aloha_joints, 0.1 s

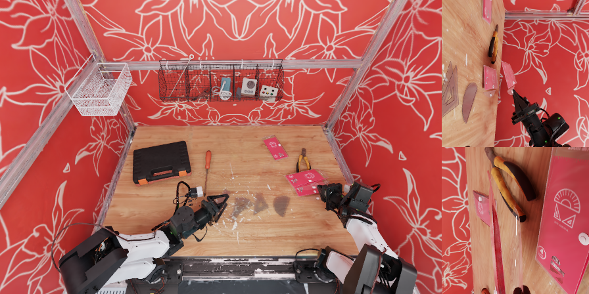R joints -27 61 22 -3 -32 63, 288 -354 96, 82 18 -54, -52 -14 -84, 1. L joints -49 68 7 53 2 -89, 206 48 144, 62 -78 -12, 7 -10 99, 59. Camera -133 58 875, 64 0 -77, 0 -100 -1
[-0.861, 1.181, 0.127, 0.930, 0.041, -1.552, 0.63, -0.479, 1.069, 0.391, -0.046, -0.564, 1.101, 0.01]

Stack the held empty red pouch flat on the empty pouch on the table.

[-0.887, 1.181, 0.103, 0.921, -0.015, -1.538, 0.64, -0.680, 1.208, 0.429, -0.058, -0.649, 0.951, 0.00]
